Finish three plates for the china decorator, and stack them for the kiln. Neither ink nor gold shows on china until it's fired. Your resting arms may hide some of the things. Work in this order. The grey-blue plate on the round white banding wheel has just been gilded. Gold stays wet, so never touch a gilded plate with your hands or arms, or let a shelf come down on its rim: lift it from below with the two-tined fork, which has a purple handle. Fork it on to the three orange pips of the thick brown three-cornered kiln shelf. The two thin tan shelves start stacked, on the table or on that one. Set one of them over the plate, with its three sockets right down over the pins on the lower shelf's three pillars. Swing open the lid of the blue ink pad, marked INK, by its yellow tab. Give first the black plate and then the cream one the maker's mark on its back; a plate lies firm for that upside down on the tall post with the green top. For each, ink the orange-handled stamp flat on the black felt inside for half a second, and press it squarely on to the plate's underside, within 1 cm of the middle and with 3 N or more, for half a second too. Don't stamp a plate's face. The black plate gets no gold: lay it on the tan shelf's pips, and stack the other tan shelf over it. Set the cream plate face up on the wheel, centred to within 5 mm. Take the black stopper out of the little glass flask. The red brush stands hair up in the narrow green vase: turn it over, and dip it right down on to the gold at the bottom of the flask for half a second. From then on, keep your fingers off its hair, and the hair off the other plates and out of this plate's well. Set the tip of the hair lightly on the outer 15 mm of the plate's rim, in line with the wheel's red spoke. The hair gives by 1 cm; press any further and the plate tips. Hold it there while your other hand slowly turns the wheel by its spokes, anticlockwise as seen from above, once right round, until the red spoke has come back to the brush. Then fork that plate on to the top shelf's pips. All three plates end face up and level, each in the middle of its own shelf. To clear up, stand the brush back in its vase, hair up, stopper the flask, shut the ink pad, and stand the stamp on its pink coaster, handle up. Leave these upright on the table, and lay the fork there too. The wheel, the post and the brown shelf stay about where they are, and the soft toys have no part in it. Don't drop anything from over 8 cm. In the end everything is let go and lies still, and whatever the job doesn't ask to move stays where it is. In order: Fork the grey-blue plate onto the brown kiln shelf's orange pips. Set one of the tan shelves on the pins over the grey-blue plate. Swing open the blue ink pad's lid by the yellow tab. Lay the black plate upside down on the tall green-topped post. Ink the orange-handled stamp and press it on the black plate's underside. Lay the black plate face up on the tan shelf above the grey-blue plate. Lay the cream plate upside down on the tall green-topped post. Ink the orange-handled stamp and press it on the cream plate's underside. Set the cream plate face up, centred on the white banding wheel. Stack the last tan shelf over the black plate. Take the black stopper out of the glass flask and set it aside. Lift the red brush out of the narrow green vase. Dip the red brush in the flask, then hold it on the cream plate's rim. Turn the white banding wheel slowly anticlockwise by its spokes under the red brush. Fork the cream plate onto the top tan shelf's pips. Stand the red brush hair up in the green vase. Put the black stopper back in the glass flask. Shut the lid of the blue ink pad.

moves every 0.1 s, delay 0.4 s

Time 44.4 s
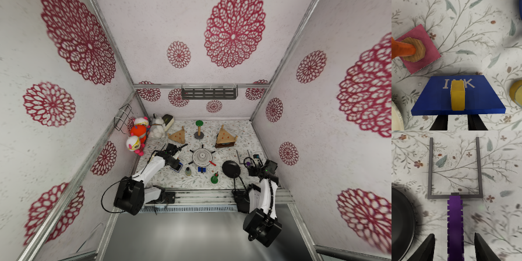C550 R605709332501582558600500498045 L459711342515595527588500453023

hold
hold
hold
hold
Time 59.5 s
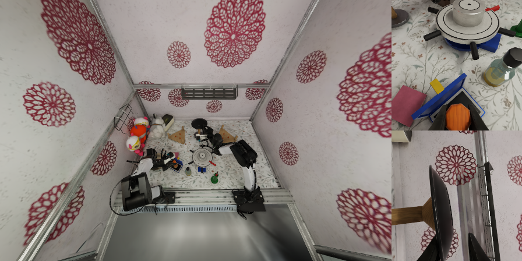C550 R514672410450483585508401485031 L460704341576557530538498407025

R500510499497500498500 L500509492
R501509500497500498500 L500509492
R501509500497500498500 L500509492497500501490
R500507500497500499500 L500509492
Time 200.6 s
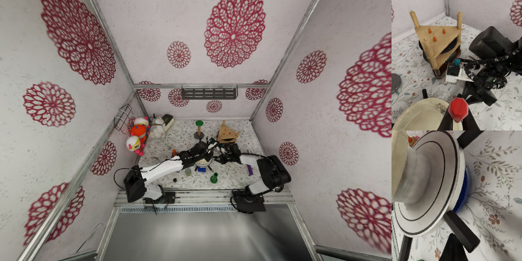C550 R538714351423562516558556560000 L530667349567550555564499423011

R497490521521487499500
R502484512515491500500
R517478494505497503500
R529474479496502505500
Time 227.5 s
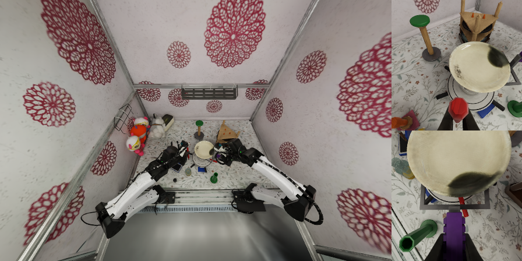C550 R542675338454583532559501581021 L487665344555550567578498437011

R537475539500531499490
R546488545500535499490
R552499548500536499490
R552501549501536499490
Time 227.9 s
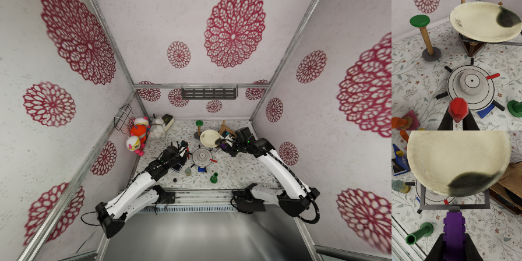C550 R548657346460582541572501569021 L487665344555550567578498437011

R545506546504532500490
R540511544506529500490
R524514530507518500490
R511519517505509500490
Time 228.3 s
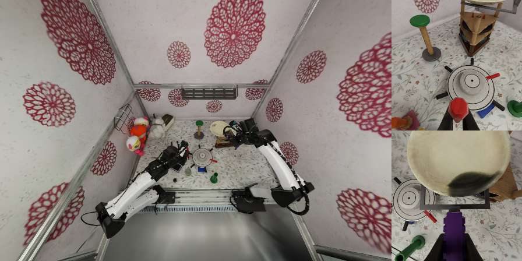C550 R561653360476583550591501542021 L487665344555550567578498437011

R505519508504504499490
R504514504504502499490
R505503505506502500490
R504495505507502500490
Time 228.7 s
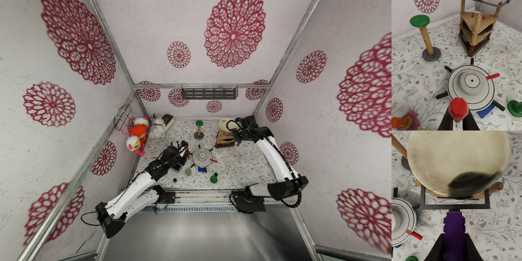C550 R570658369489584554598501519021 L487665344555550567578498437011

R504490505508502500490
R505490504507502500490
R505491503506502500490
R505492503506502500490
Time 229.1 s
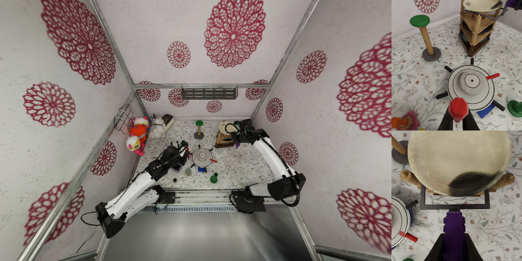C550 R570666369490586551598501518021 L487665344555550567578498437011

R504493502505502500490
R503496502504502499490
R502498502
R502501502
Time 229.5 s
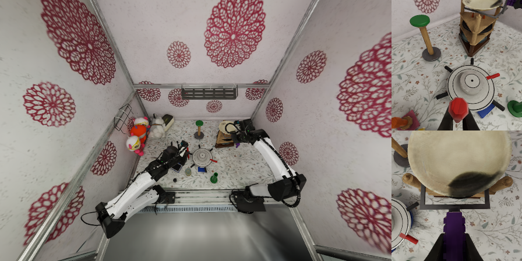C550 R570665370489584553598501518021 L487665344555550567578498437011

R502501501
hold
hold
hold
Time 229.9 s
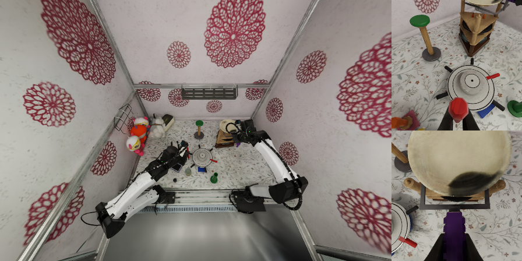C550 R571663370490582557599500517021 L487665344555550567578498437011

R498505501
R496509501
R496513501500499501490
R495515501
R494513501
R493510500
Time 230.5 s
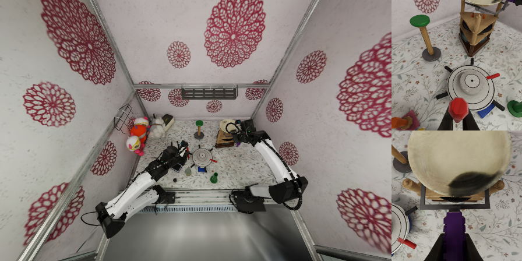C550 R571664371491582557599500516021 L487665344555550567578498437011

R493507501
R494506501
R495505501
R496504501
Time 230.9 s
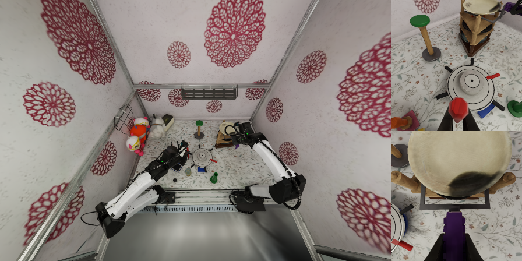C550 R571671370492583555599500516021 L487665344555550567578498437011

R497504501502499500490
R497505501
R498507499
R498508498499499500490
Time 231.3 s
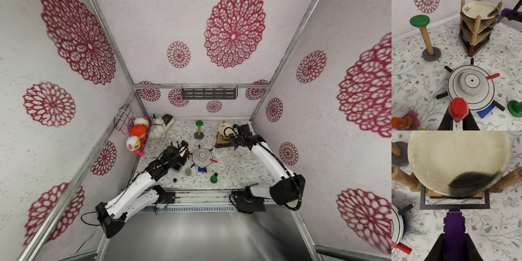C550 R570674370491583555599500516021 L487665344555550567578498437011

R499505497
R499503497
R499503496
R499504495
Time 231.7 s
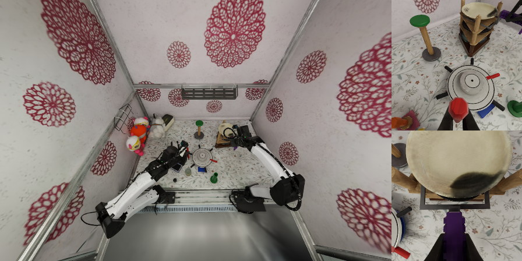C550 R570676371490582557599500516021 L487665344555550567578498437011

R499504495
R499504495
R499504495
R499503496
R499503496
R499502496
R499502497
R500502497
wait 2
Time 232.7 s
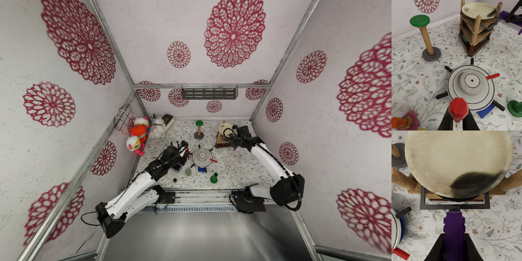C550 R570677371490581557599500517021 L487665344555550567578498437011

hold
hold
hold
R501500496 L506501498494501497490
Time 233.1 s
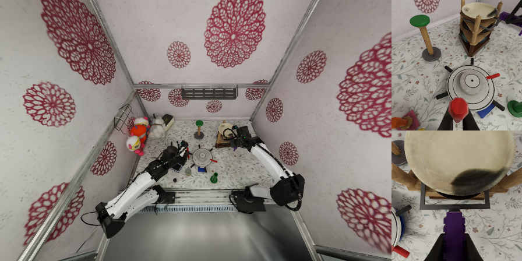C550 R570677370490582556599500517021 L487665344555550567578498437011

R502500493 L512501495488502494490
R502500489 L523498493477504489490
R502500487499501499490 L533491492469506484490
R503501481 L541484493462507480490
R504502476 L546483490457507478490
R507503470 L548484488454508477490
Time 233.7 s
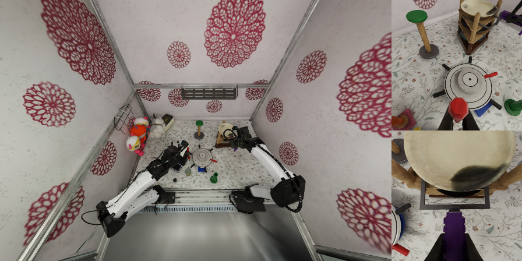C550 R570677369490582556599500517021 L489667343556553563577493437011

R508502469 L548481486454509476490
R508502469 L547480485453509476490
R508503469 L547478484452510476490
R508504469497502499490 L547476485451511477490
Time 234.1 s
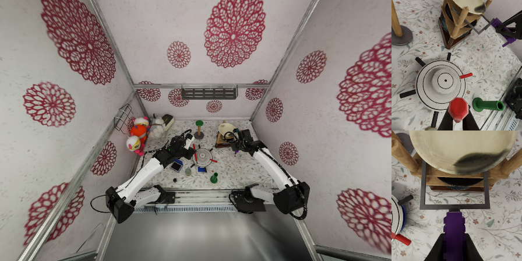C550 R570677362490582556598500518021 L501664344568562540571459443011

R508504469497502499490 L547474487451511477490
R508505469497503499490 L544475492456510479490
R508505469497503499490 L542477496461509481490
R508505472497503499490 L533479498472508485490
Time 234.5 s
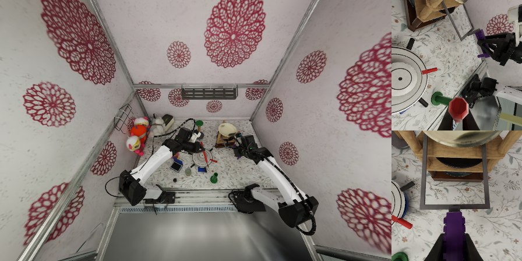C550 R572676352489582557598500518021 L516661343582556509555424466011

R508505475497503498490 L526482499481506489490
R513505473496504497490 L516484496489506492490
R518505470495504497490 L510486495495505494490
R523507472494502498490 L506488495498504496490
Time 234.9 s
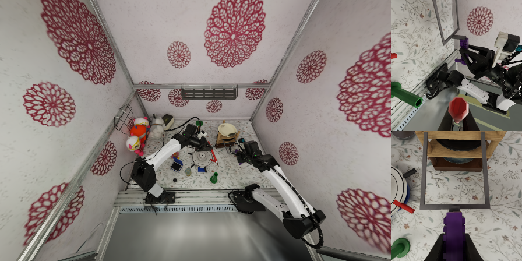C550 R574676342489582557598501518021 L529659344591539484540408501011

R526511476493499500490 L505491495499504497490
R525514483495497501490 L505492495499504497490
R518515489496493502490 L505492495499504497490
R512514492498489503490 L504495496499503498490
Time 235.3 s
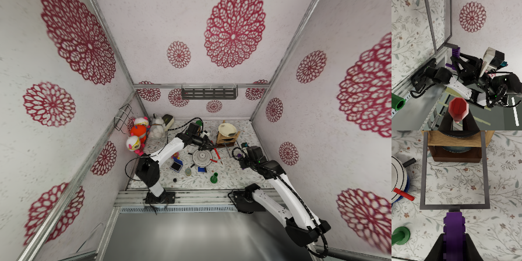C550 R577676333490582557598500517021 L533657344592532479535407511011

R512513494500489503490 L503498497
R514515494501491503490
R515515494503492503490
R527532508503498501490
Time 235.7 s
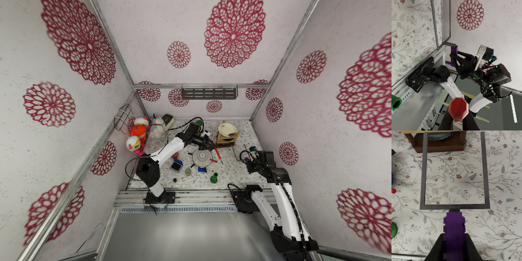C550 R588679328494583555600501510021 L534655343593530477533406510011

R538548523504504499490
R530548536505505498490
R522534545508505495490
R514521542511504494490
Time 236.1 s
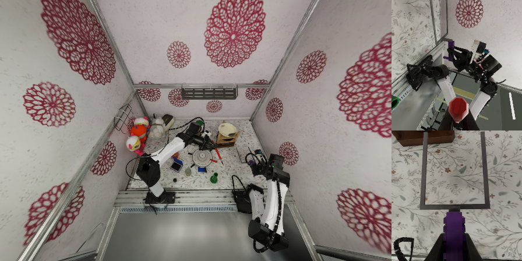C550 R598685325496583555600502505021 L534655343592529475533406511011

R511519534510506495490
R509522520507506498490
R507523511504504499490
R506518508503502500490
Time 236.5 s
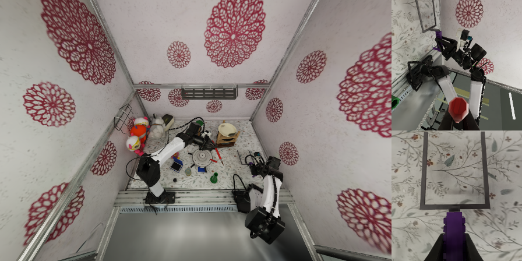C550 R604703332497585553600502503021 L534654343592529475533406511011

R505514507
R504510507
R502508506
R502505505501501500490
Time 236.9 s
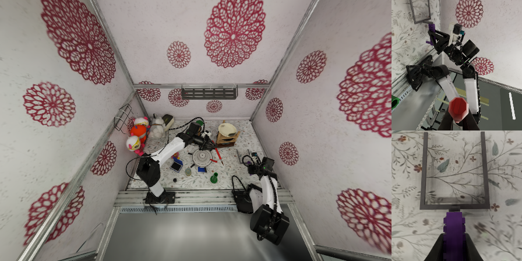C550 R605711336500583556600500500021 L534654343592529475533406511011

R502502504
R502500504
R501500503
R501500503501500501526
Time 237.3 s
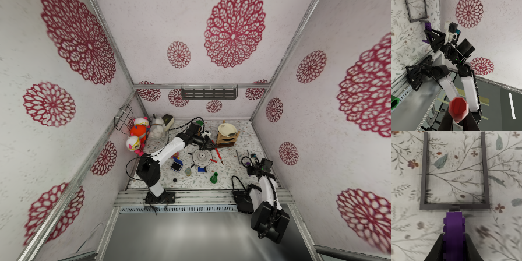C550 R605715336501582557600499500021 L534654343592529475533406511011

R501500503501500501526
R500500502500500502518
R498502500
R498501499
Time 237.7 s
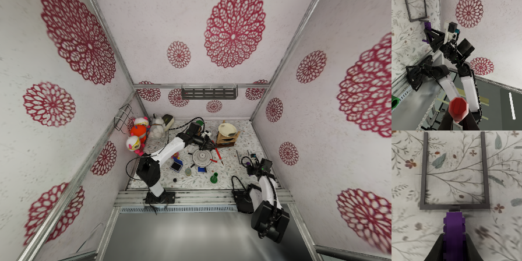C550 R605716336502582557600499499024 L534654343592529475533406511011

hold
hold
hold
hold
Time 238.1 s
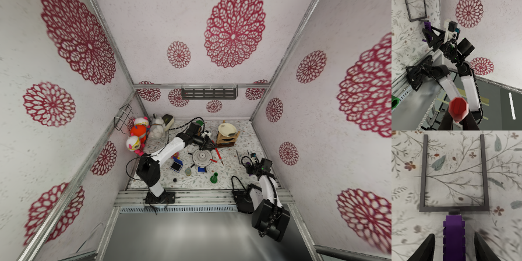C550 R605716337501582557600499500045 L534654343592529475533406511011

hold
hold
hold
hold
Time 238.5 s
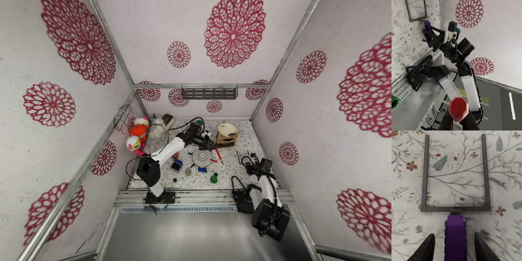C550 R605716337500582558600500500045 L534655343592529476533406511011

hold
hold
hold
hold
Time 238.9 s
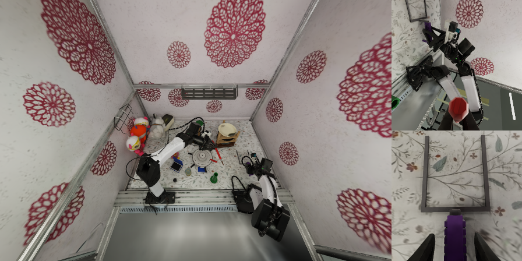C550 R605716337500582558600500500045 L534655343592529476533406511011

R498496492498500501500
R495491483496499502500
R495482478497499501500
R495475477499499500500
R493474479501496500500
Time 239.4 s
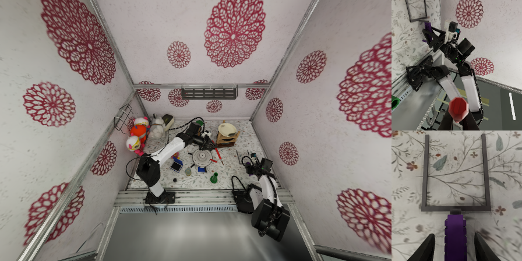C550 R605716337500582557600501499045 L534655343592529476533406511011

R490475481502493500500
R477473488509483496500
R466469495518474491500
R456468503526466487500
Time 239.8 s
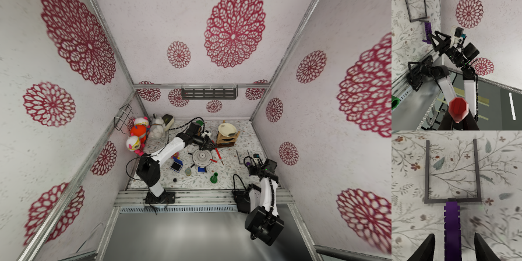C550 R606708333503581559600499497045 L534655343592529476533406511011

R451469507529462485500
R450472508530461485500
R450475506530461486500
R453473504531461486500
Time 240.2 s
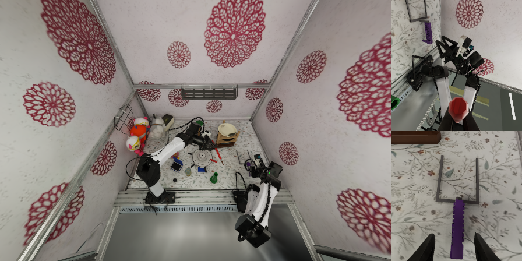C550 R602697330500572569599490510045 L534655343592529476533406511011

R454469504533461485500
R454466502535460484500
R455465500536459483500
R458465498536460482500
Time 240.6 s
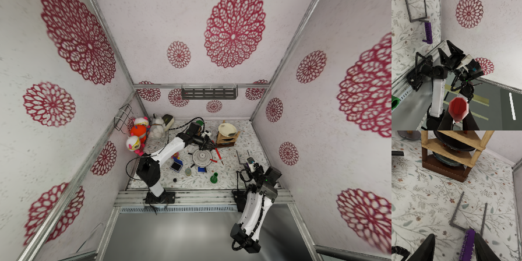C550 R588686332483549586587467537045 L534655343592529476533406511011

R461466497537462481500
R463468495536463482500
R465470495535464483500
R467470492536465484500
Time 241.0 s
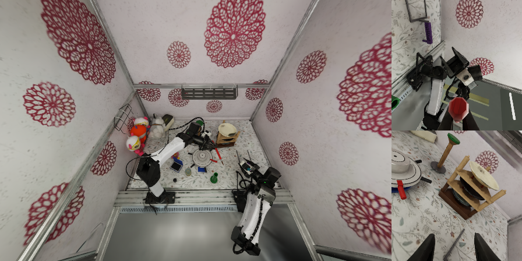C550 R575675333455525586562440550045 L534655343592529476533406511011

R468471489537465484500
R471471486540466485500
R473471484541466486500
R472474486539469488500
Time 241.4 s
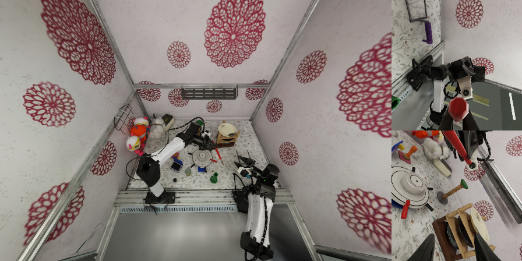C550 R563665331427508568532416545045 L534655343592529476533406511011

R469478488536471490500
R470484492525481494500
R473491496514490497500
R484498499507498499500
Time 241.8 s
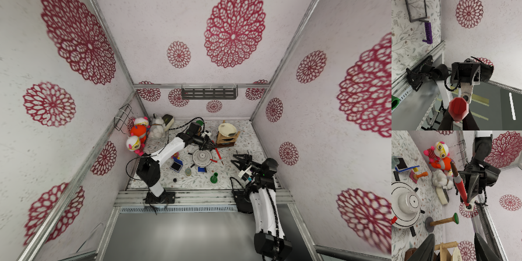C550 R554657328408501539509403522045 L534655343592529476533406511011

R493501505503503500500
R499503508500505500500
R500503507499504500500
R500503506499504500500
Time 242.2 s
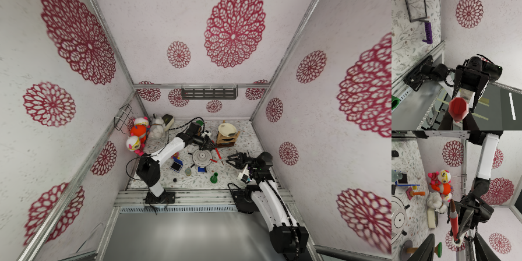C550 R544652323401500514500400501045 L534655343592529476533406511011

R500503506499503500500
R500503505499503500500
R500502503
R500502501
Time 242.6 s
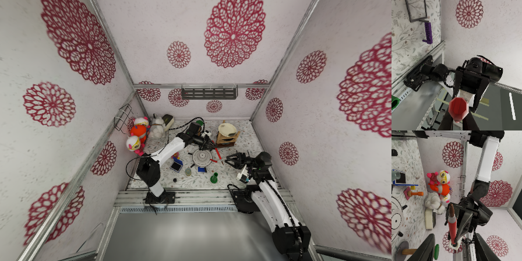C550 R543651323401500514500400498045 L534655343592529476533406511011

hold
R499501499
R499501498
R500501499
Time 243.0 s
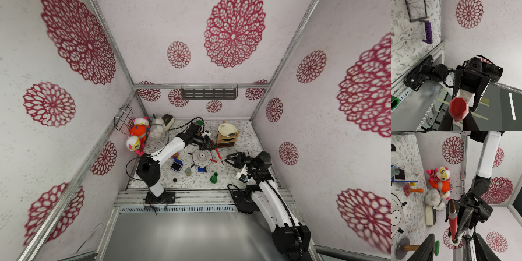C550 R543652325402500518500400498045 L534655343592529476533406511011

hold
hold
R494501503500501500500
R488501506501502499500
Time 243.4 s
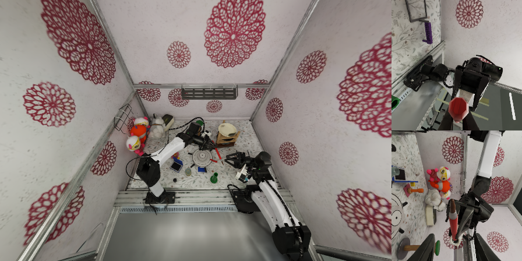C550 R543652325402500518500400499045 L534655343592529476533406511011

R482501508
R480501511501503499500
R480498510501503499500
R482495509503503500500
R489491507504502500500
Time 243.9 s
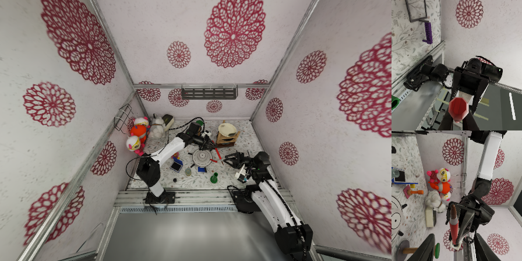C550 R540653324401500516500400499045 L534655343592529476533406511011

R495490505504502501500
R499489504504502501478
R499489501504501501477
R499489500504500501487
